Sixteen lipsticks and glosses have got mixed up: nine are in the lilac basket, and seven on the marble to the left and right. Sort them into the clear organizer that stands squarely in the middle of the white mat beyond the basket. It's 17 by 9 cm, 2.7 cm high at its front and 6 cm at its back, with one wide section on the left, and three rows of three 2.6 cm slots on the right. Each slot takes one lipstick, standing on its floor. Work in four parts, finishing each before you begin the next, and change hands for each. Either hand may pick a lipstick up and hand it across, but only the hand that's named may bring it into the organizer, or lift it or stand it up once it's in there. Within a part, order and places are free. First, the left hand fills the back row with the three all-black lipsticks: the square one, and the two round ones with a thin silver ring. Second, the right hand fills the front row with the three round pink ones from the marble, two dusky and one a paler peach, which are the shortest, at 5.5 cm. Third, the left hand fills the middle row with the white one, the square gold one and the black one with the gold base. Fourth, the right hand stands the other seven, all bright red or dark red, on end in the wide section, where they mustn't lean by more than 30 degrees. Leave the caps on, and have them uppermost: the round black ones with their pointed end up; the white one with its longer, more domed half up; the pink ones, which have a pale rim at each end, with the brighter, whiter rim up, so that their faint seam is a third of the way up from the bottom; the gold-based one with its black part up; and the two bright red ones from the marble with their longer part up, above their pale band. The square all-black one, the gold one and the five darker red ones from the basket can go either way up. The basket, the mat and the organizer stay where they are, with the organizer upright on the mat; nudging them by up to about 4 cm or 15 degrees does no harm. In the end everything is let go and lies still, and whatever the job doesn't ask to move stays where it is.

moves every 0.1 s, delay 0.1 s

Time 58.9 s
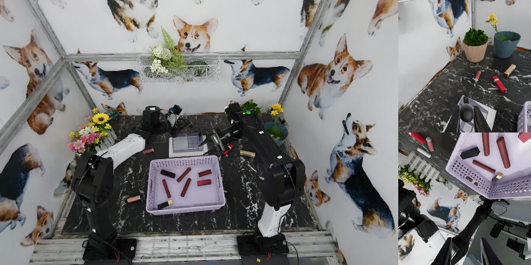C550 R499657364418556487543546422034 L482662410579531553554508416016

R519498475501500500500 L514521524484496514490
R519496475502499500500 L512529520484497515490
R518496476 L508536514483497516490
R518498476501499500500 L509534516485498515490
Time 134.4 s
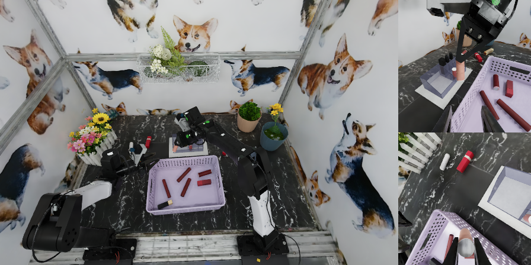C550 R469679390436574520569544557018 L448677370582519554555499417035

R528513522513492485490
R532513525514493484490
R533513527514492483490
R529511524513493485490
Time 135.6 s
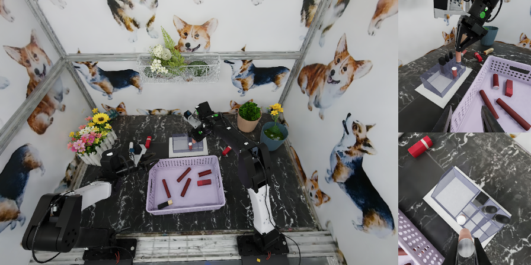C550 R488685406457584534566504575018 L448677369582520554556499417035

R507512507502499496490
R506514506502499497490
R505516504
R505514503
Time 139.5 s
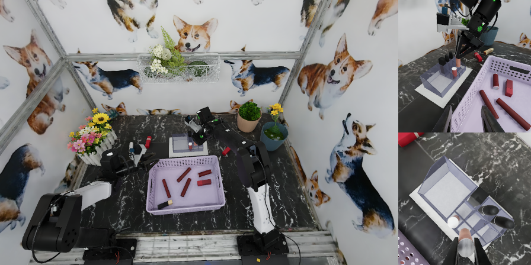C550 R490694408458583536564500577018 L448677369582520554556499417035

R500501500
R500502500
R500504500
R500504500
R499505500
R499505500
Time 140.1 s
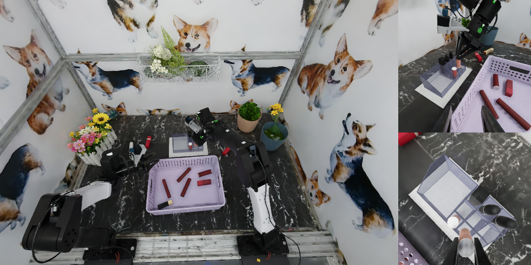C550 R490695408458584535564500576018 L448677369582520554556499417035

R499506501
R499506501
R499507501
R499508501
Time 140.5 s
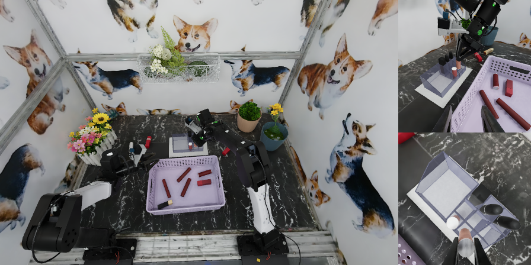C550 R490697408458583535565500576018 L448677369582520554556499417035

R499508501
R499508501
R499509501
R499509501
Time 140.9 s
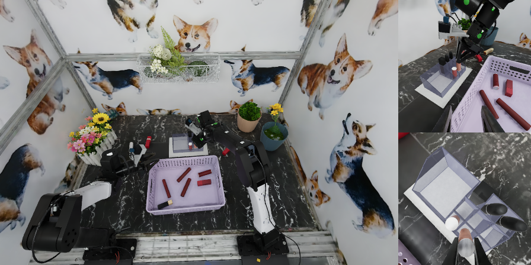C550 R490699408458584535565500576018 L448677369582520554556499417035

R499507501
R499507501
R499507501
R499506501
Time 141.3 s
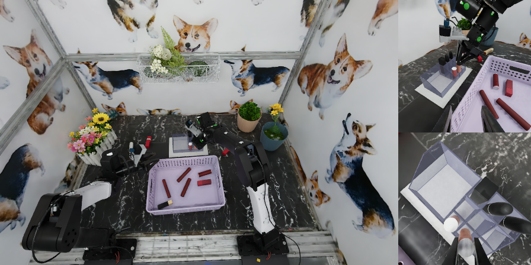C550 R490702408458584535565500576018 L448677369582520554556499417035

R499506501
R499506501
R499506501
R499506501
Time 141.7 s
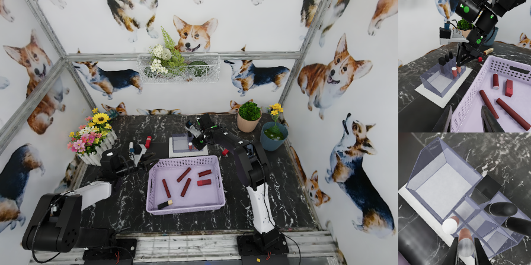C550 R490703408458583535565500576018 L448677369582520554556499417035

R499506501
R499505501
R499503500
hold
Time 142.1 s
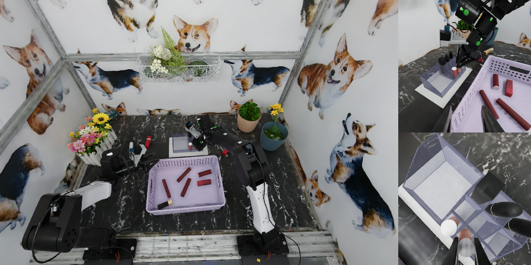C550 R490705408458583535565500576018 L448677369582520554556499417035

hold
hold
R500501500500500499514
R500501500500500499507
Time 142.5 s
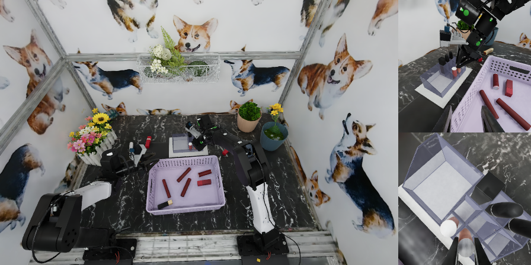C550 R490705408458583536565500576019 L448677369582520554556499417035

hold
hold
hold
hold
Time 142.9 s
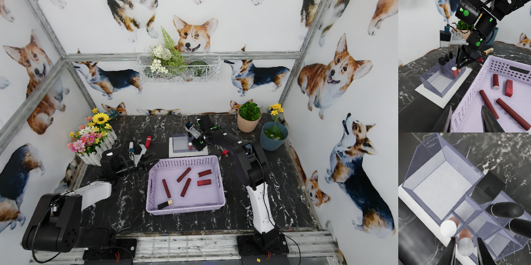C550 R490705408458583536565500576025 L448677369582520554556499417035

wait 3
R501498500
R501496500
R501492500
R500488500
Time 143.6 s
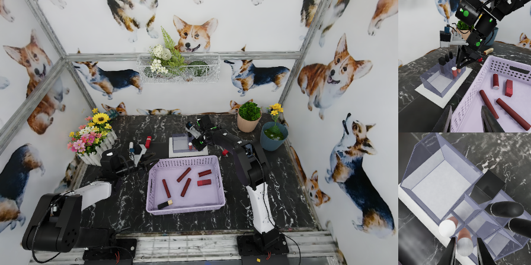C550 R490706408458584536565500576025 L448677369582520554556499417035

R501480501
R502473501501499499500
R514471505502493494506
R526471508503487489506
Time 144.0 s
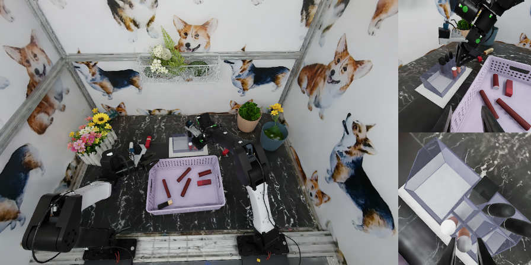C550 R490702409459584535564499577026 L448677369582520554556499417035

R538479511503483485500
R544492510502480482500
R545508506499479479500
R543515503498477478500
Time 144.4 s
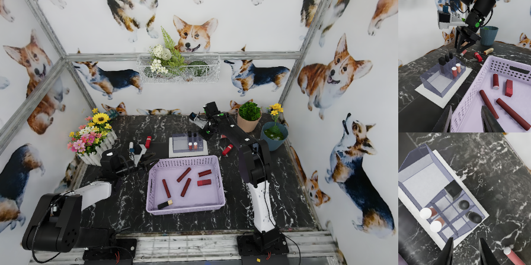C550 R500693416464586536553487584030 L448677369582520554556499417035

R542515503499476479500
R542513504500476479500
R543512505501476480500
R542513507501477480500
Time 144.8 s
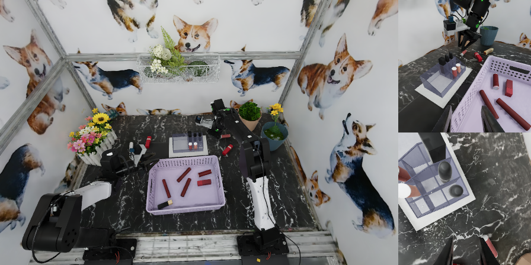C550 R511697419473591531535479591030 L448677369582520554556499417035

R540513507501477481500
R536512506501479482500
R528509503500482485500
R523506502500485488500
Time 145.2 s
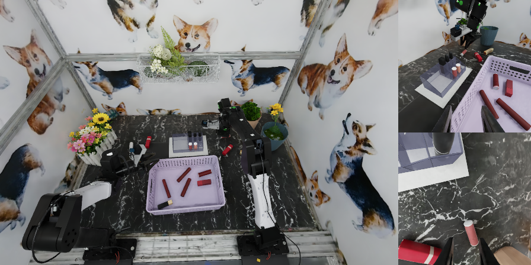C550 R524701424485594530510471595030 L448677369582520554556499417035

R519503502500487490500
R517503501499489491500
R516504501499491492500
R512504499498493494500
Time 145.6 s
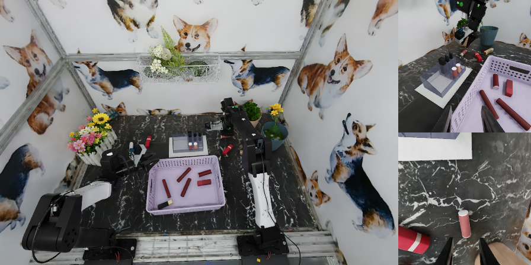C550 R530702426491595530496469595030 L448677369582520554556499417035

R510504498498494495500
R510502498498494496500
R511502499499495496500
R512502499499495496500
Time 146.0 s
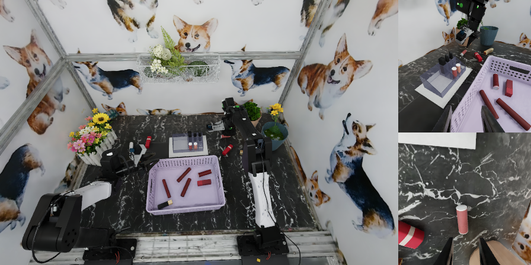C550 R532703427493595530490469595030 L448677369582520554556499417035

R510502498498496496500
R506502498498497497500
R503502497498498498500
R502502495498498499500
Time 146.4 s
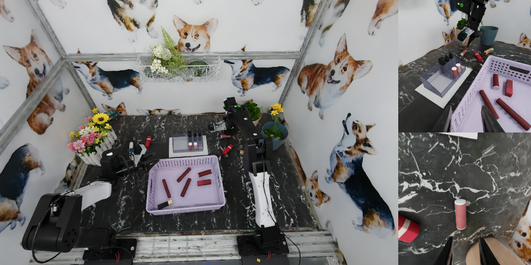C550 R535703428495595531486469594030 L448677369582520554556499417035

R502502495
R501502495
R502502495
R502502495
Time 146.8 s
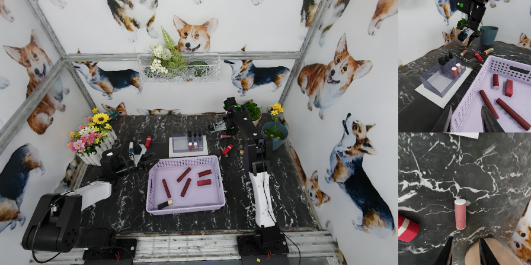C550 R535703428495595531485469594030 L448677369582520554556499417035

R501501496
R501501497
R500498499
R499497500
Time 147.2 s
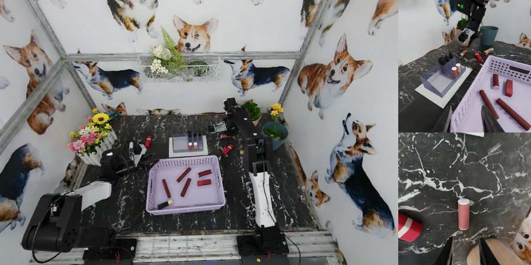C550 R535704427495595529484470594030 L448677369582520554556499417035

R499497500
R499497500
R499497500
R499497501
R499497501
R499497501
R499497501
R499497501
R499497501
R499497501
R499497501
R499497501
R499497501
R500497501
R499501502
R499505503
R499511504
R499518505
R498524506
R498529506
R499529504
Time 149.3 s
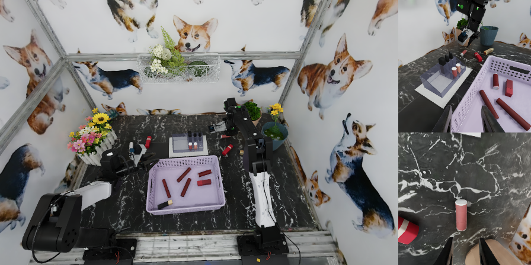C550 R535704428495595531484468594030 L448677369582520554556499417035

R499532503496501500500
R499534501496501499500
R499533501496501499500
R499529503497501500500
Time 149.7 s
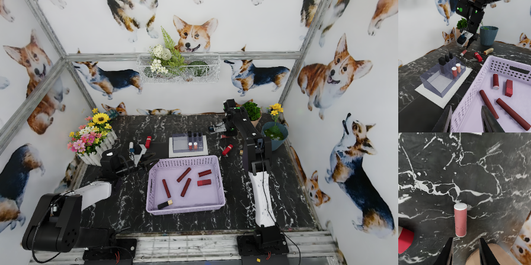C550 R535707429495595531484469594030 L448677369582520554556499417035

R500529503497501500500
R500529502497501499500
R499527503
R499524502
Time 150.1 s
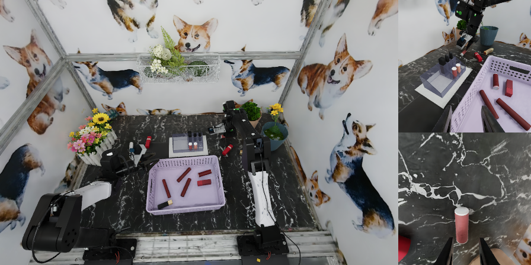C550 R535710430495595530484469594030 L448677369582520554556499417035

R500523502
R500521502
R500521501
R500521500
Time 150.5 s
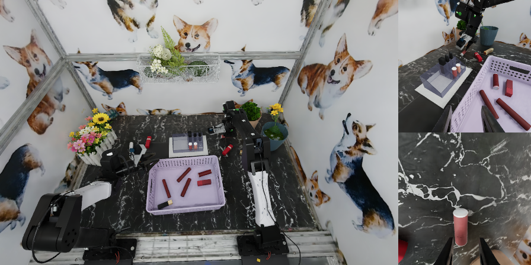C550 R534711430495595531484469594030 L448677369582520554556499417035

R500521500497501500500
R500521500
R501519500
R500510500
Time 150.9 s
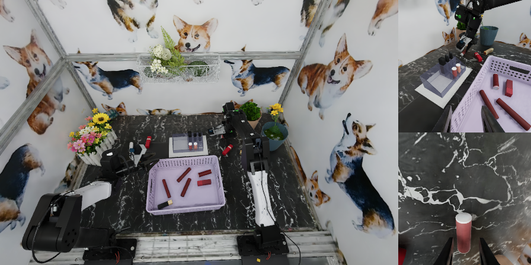C550 R535715430495596529485471594030 L448677369582520554556499417035

R500501501
R499497502
R500497501
R500497501
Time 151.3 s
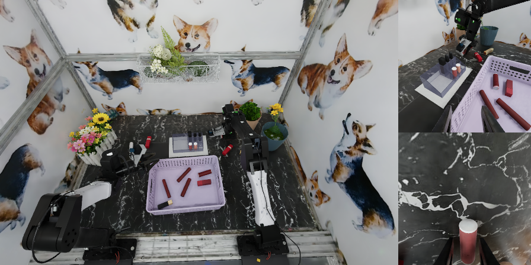C550 R535717430495596528485472595030 L448677369582520554556499417035

R500497501
R500497500
hold
hold
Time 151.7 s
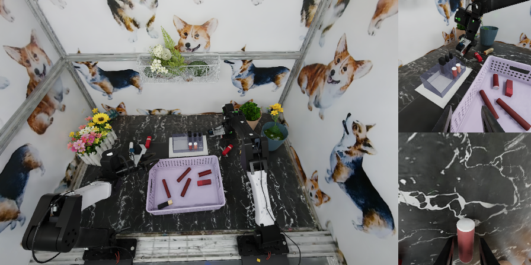C550 R534716430495596529485471595030 L448677369582520554556499417035

R500499499500500500480
R500499499500500500480
R500499499500500500489
R500499499500500500493
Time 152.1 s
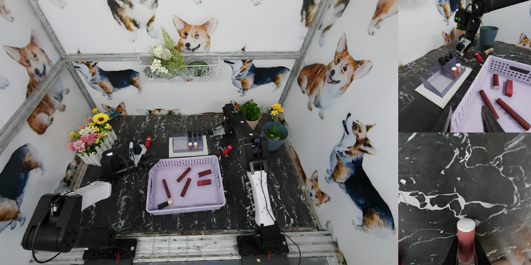C550 R534716430495596529485471595017 L448677369582520554556499417035

R500499499500500500493
R500499499500500500493
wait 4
R500496498
R501493497
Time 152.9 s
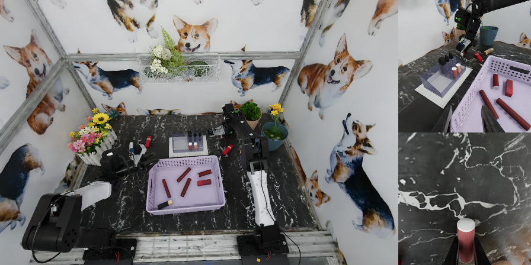C550 R534716430495596529485471594017 L448677369582520554556499417035

R501485494
R501476493
R507469483498501499490
R514464475497502499490
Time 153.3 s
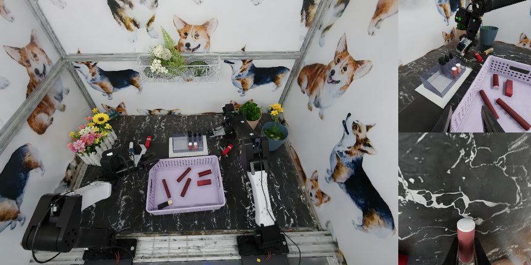C550 R535715429495596527485472595017 L448677369582520554556499417035

R518464469496503498490
R524470467495504498490
R527478466494504498490
R529485463493504498490
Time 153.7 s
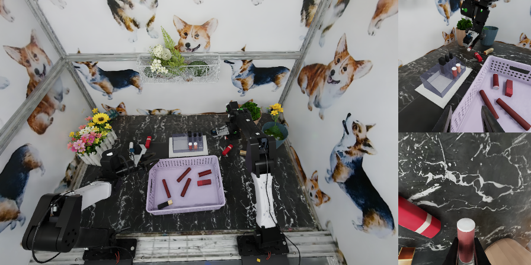C550 R540706419497597523487477596017 L448677369582520554556499417035

R529489462493503498490
R529490462494503499490
R528491463494502499490
R519491477497501499490
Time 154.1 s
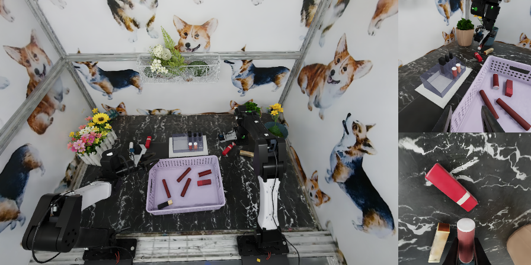C550 R549705407499599514493486599017 L448677369582520554556499417035

R518493478497500499490
R519496474496500500490
R524498466494501500490
R520494477496500500490
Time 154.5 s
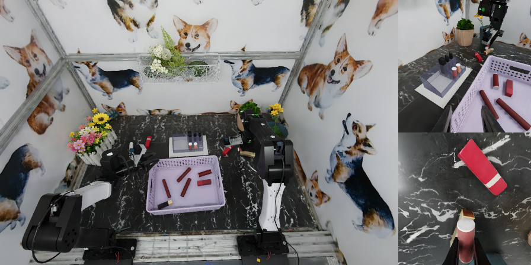C550 R554705399500600510495490599017 L448677369582520554556499417035

R517493481497500500490
R513494481497499500490
R513496478496499500490
R512495480496499500490
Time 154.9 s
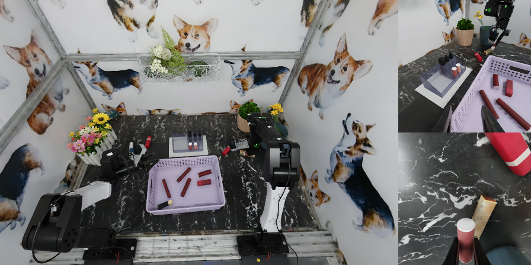C550 R561705391500600505498495600017 L448677369582520554556499417035

R510494486
R508494487
R506495488497499500490
R506494488
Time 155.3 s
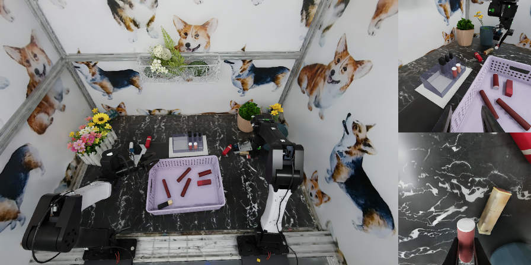C550 R564705387500600503499497600017 L448677369582520554556499417035

R507494489
R506494487497499501490
R506494488497499501490
R505494490
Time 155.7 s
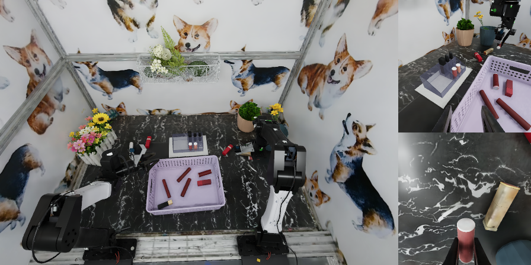C550 R566705385500600502500498600017 L448677369582520554556499417035

R503495491
R501495493
R500495494
R500495495
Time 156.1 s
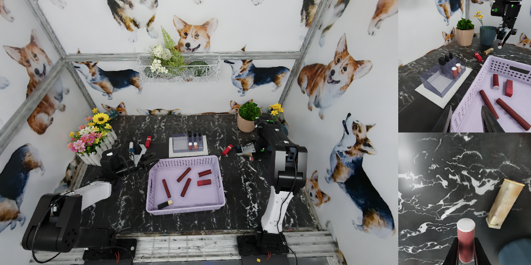C550 R567704384500600501500499600017 L448677369582520554556499417035

R500495495
R500496496
R501497498
R501498499
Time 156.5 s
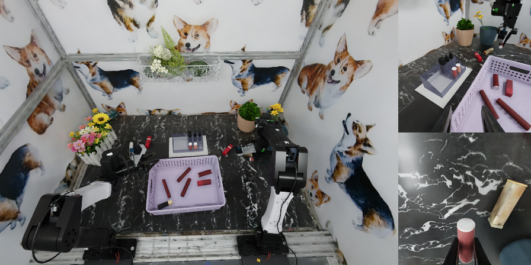C550 R567704382500600500499500600017 L448677369582520554556499417035

hold
R500499502
R500499502
R500499502
R499502503
R499506503
R499513503
R499519503
